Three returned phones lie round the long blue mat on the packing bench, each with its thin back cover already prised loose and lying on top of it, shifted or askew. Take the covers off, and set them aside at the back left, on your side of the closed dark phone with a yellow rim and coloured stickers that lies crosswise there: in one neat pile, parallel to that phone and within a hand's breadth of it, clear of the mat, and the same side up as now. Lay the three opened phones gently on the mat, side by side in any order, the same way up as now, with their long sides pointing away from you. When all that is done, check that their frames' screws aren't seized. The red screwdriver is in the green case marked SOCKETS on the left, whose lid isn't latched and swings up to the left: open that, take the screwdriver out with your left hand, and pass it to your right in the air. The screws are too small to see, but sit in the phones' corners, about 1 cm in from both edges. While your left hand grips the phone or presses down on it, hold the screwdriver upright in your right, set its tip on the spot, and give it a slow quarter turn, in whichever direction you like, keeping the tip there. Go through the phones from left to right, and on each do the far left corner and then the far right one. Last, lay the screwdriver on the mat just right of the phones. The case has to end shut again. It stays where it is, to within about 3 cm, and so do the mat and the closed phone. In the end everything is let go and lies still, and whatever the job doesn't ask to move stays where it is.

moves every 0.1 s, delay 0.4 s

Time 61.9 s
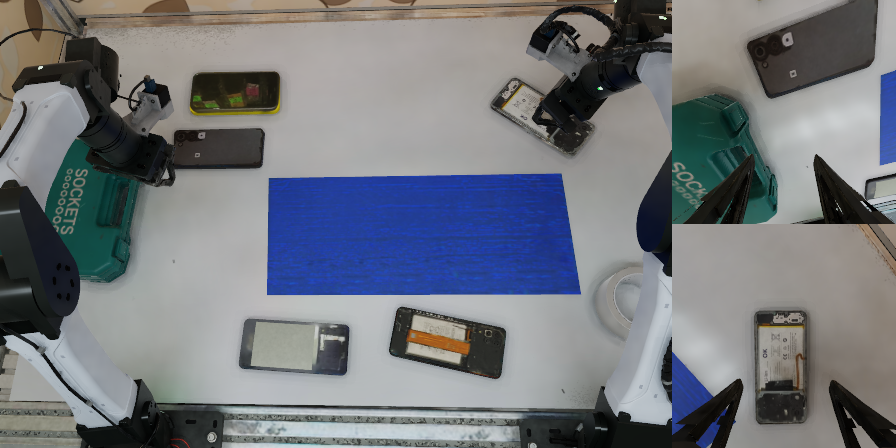C569 R574700379471591530568497574092 L412692347507600505595495470062

L486506488497496504492
L491506490497498504492
L493505492497499504492
L494505493498499504492
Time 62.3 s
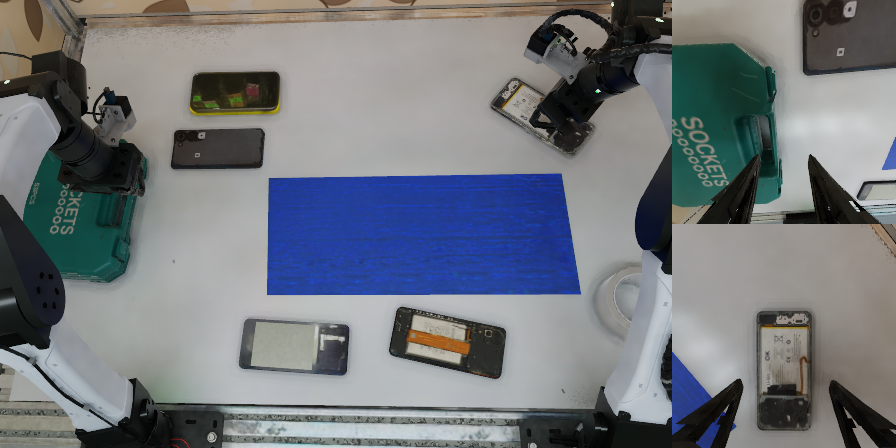C569 R573702378469591528567500574092 L402692342503600503599497489050

L494505493498499504492
L494505493498499503492
L495504495498500503492
L496503498499500502495
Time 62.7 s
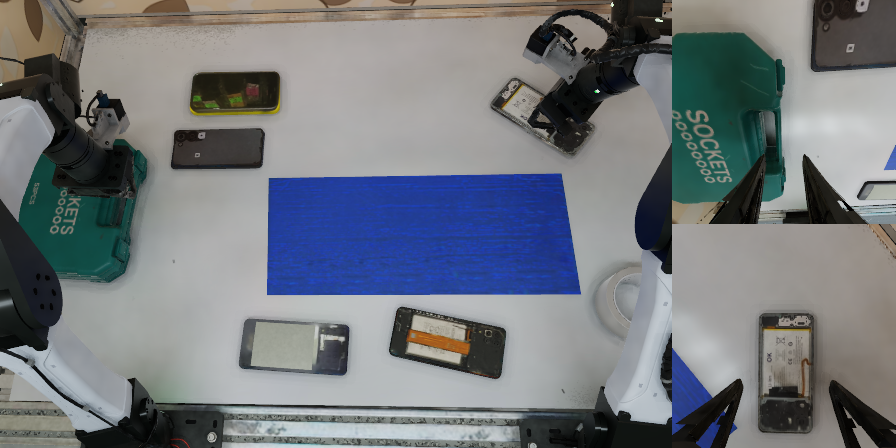C569 R572701378468590528566500575092 L401692341503600502600497491039

L496502500
L498501500
hold
hold
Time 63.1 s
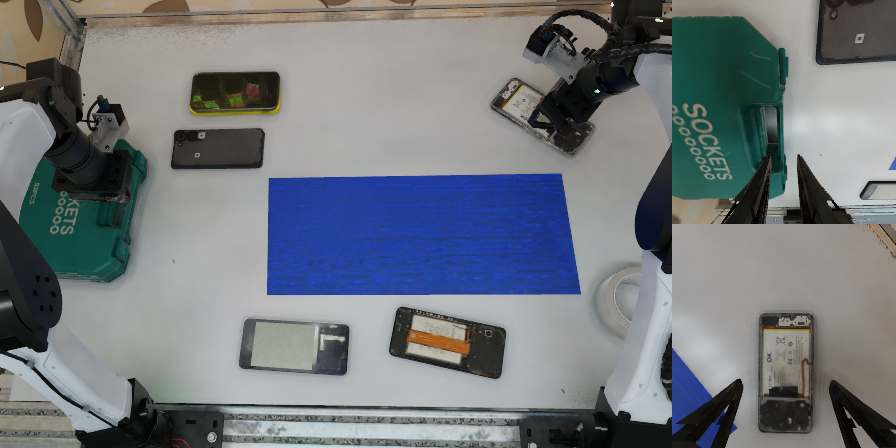C569 R572701378468590528566500575092 L400693339501600500600499491028

hold
hold
R500504504501501499500
R500507507502501499500
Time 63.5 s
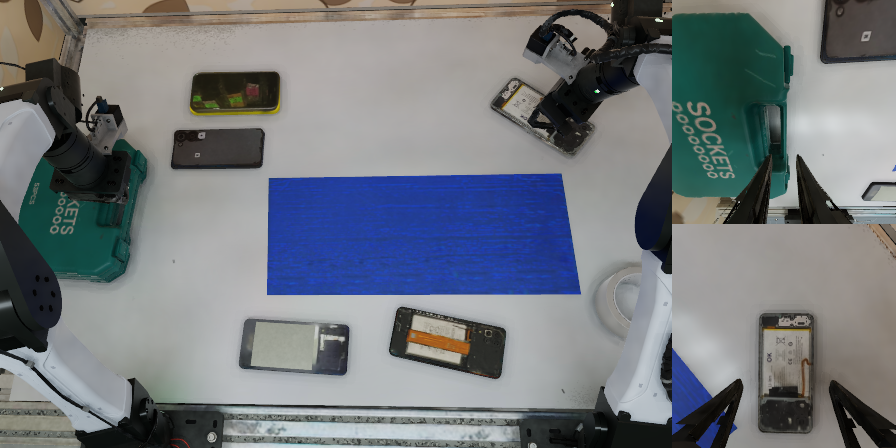C569 R572701378468590528566500575092 L399693339499600500600501491027

R500515506
R500523503500501499500
R499526500
R499525500
R499521500
R500519499499500499500
R500515499
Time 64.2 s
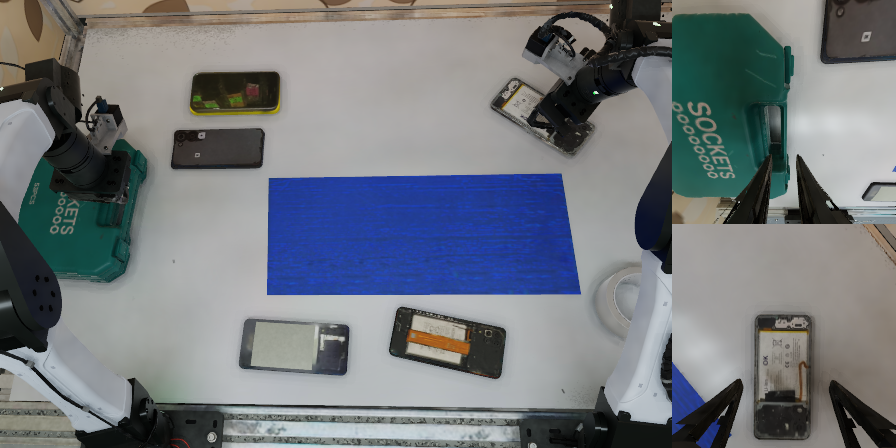C569 R572703379468590530566499575092 L399693339499600500600501491027

R500513500
R500511500
R500511499
R499510499
